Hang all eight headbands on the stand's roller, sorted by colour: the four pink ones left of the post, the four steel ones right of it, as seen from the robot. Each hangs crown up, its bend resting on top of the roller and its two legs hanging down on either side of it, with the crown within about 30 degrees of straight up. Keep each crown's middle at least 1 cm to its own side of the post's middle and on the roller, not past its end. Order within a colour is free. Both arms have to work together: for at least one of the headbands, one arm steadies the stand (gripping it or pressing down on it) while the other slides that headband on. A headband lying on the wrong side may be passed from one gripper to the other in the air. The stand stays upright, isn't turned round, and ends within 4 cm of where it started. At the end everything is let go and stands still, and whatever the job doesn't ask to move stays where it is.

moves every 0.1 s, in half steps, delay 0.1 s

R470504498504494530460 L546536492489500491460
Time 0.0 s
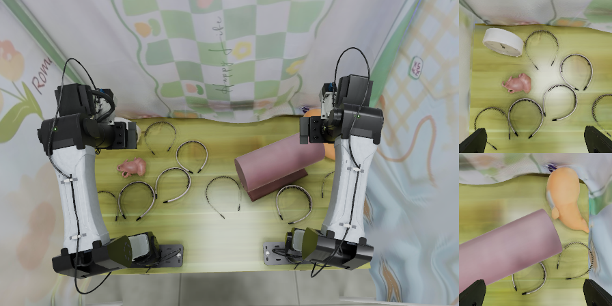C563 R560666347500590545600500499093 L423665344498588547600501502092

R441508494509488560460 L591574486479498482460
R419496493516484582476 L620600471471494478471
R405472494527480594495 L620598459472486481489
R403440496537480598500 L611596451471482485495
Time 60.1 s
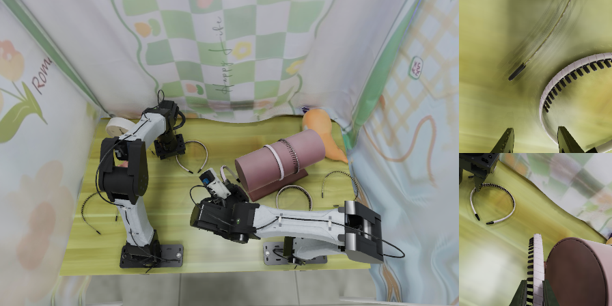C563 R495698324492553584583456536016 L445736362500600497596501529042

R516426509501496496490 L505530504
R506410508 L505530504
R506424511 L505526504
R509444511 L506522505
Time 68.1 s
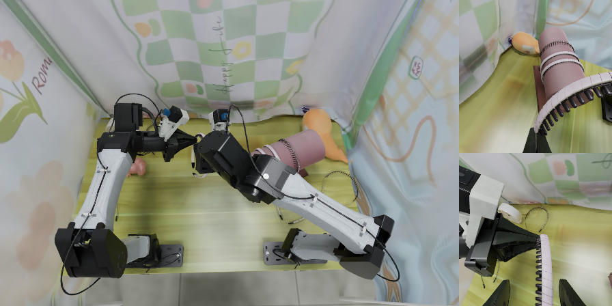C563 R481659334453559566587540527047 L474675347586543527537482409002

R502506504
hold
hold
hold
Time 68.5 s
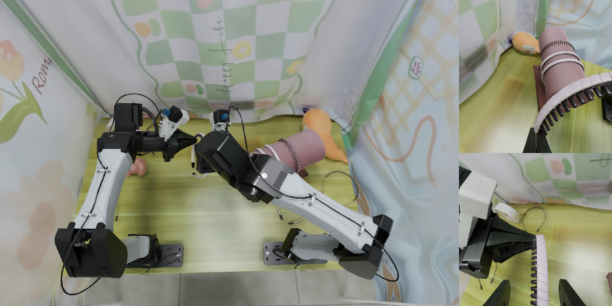C563 R481661335454559566588540526047 L474675347586543527537483409002

hold
R500500500502500501460
R500500500500500503460
R501500498500500500474
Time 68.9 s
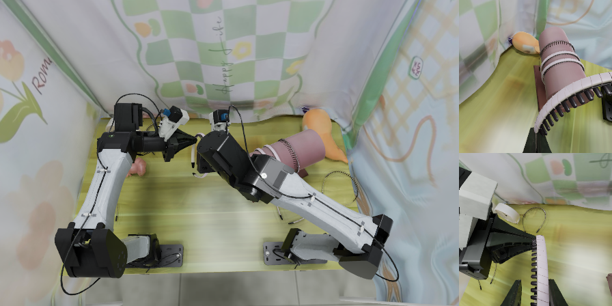C563 R481661335454559567588539526020 L474675347586543527537483409002

R498498496499498502486
R498498496499498502486
R498498496499498502486
R498496496
R498498496
R498496496
R498498496
R500496497
R500496497
R500496497
R500496497
R500496497
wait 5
L494498498500500500530
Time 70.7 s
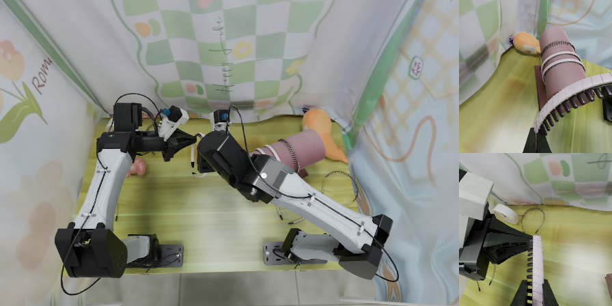C563 R482661335455559567589539525015 L474675347586543527537483409002

L490498496500500500530
R499496502 L469494489497498503518
R502494504 L448494484496496505500
R505502491504502490490 L430512487494484510500
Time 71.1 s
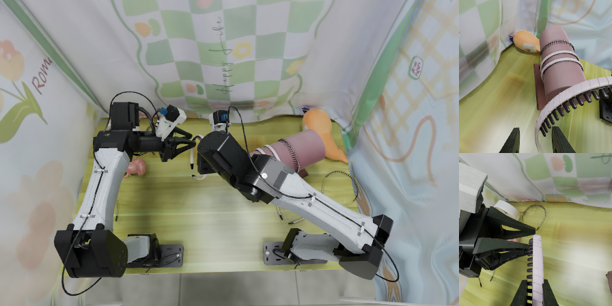C563 R481661334454560565588539526015 L471674346585545527540479411031

R507508477504502480490 L421534490490476518500
R515520449511498459490 L413570488475458526510
R522532435518498442490 L407596486467442535510
R532564435535496432490 L399618476459428536505
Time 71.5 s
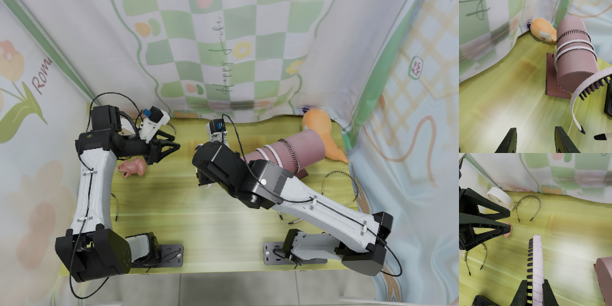C563 R483664326460567563592525531015 L458678345576554537555477420039

R537584445549494431490 L389626473451416532500
R547594464552496439490 L381626466450408528500
R551580481550498451490 L380624462454404526500
R538538501538502475490 L377616452458400524500
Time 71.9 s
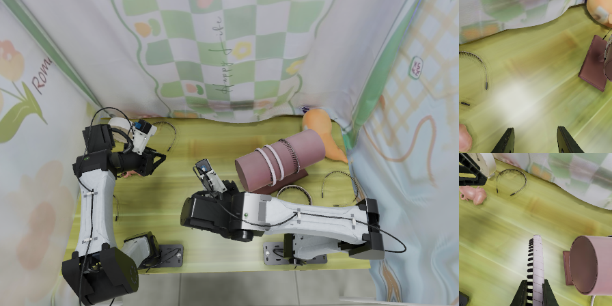C563 R487679313476566571589486543015 L443693343548571551585478452041

R525510511526506488490 L377612444462396523500
R517498514517508496490 L376604435469394521500
R512502510514506496490 L377600428473392519500
R510506506510504495490 L378592418479392519500
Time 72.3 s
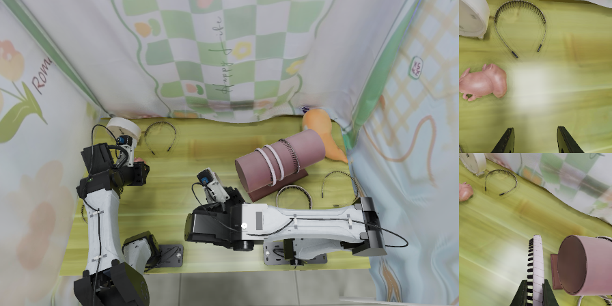C563 R490681313480560577588477541015 L425706337512582556599485501041

R509508505510504495490 L380586412482392518500
R507506504507502495490 L390578407486394519500
R505504504 L398572404490396521500
R503504503 L429554423491426513500
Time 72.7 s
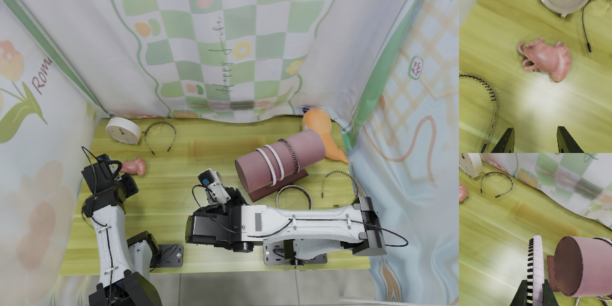C563 R491681314481557580588474539015 L409716328477583550586494550041

L456538444491452508500
L478528465492476506500
L489526472492486503500
L494528474490490502500
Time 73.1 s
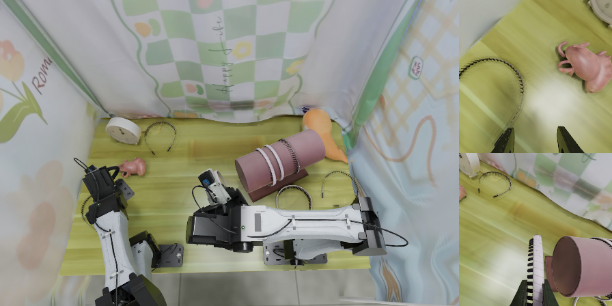C563 R491682314482557580588473538015 L402718323463582543573497568041

L495528475490492502500
L496522480493494502500
L496512489496496502500
L497504495
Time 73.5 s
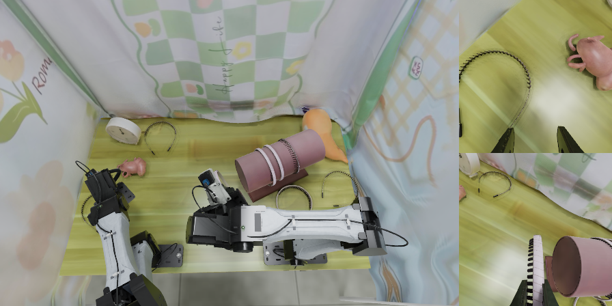C563 R491682314482557580588473538015 L402721320461583539571500570041

hold
hold
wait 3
R493540515505500488490 L489518509
R487582534510500477490 L480536517
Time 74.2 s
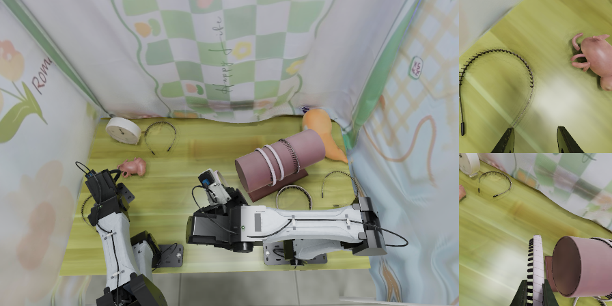C563 R490682314482556580588474539015 L401722320460583539570501571041

R496600541513498464490 L477550517497500497500
R509596545512498458490 L483564514491502495500
R527558539512498468490 L484558515493504496500
R542532537508498475490 L484554515495504496500
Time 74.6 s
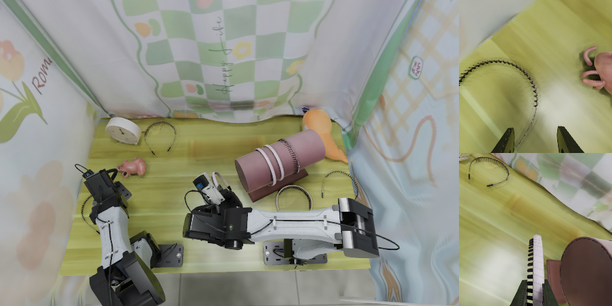C563 R489697319487555583585462538015 L395729323457582538567501574041

R548500531506498484490 L490546512495504496500
R546478526505498491490 L494538510495506496500
R530452518 L496530510495508496500
R518440513 L498526511497508495500
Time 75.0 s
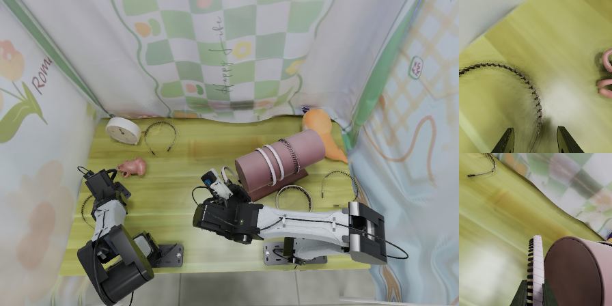C563 R496698324491552585582455536015 L392736325456582536566502575041

R506426508 L500524513498508496500
R498408509 L500524513498508496500
R499422507499500507490 L501524511498506496500
R503438508501500508490 L502524510497506495500
